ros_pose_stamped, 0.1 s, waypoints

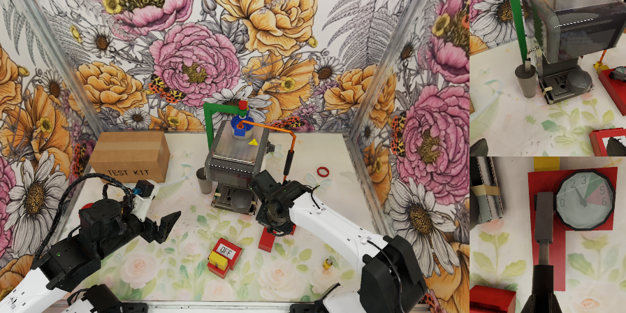R 236 -161 128, 24 -1 -97, -40 -91 -9, 12. L 218 146 259, 74 -52 -42, -57 -82 0, 95. Camera -124 -52 883, 64 1 -77, 1 -100 -1
right_pose: {position: {x: 0.2360, y: -0.1605, z: 0.1276}, orientation: {x: -0.970, y: 0.210, z: -0.117, w: 0.022}}
right_gripper: {position: 0.0117}
left_pose: {position: {x: 0.2179, y: 0.1458, z: 0.2592}, orientation: {x: 0.805, y: -0.251, z: 0.512, w: 0.162}}
left_gripper: {position: 0.0953}

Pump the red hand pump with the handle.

right_pose: {position: {x: 0.2408, y: -0.1610, z: 0.1384}, orientation: {x: -0.967, y: 0.216, z: -0.131, w: 0.036}}
right_gripper: {position: 0.0107}
left_pose: {position: {x: 0.2188, y: 0.1448, z: 0.2563}, orientation: {x: 0.807, y: -0.253, z: 0.508, w: 0.164}}
left_gripper: {position: 0.0962}
